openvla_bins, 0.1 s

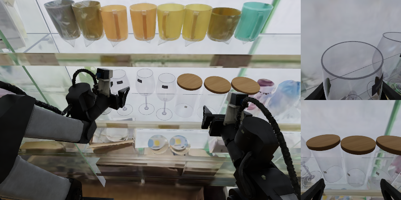R 228 31 512, 3 -60 80, 100 2 -2, 93. L -123 -51 607, 42 -57 71, 90 29 -31, 75. Camera 513, -1 -72 -69

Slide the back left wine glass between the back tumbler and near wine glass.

128 128 128 128 128 128 255 128 128 128 128 128 128 186
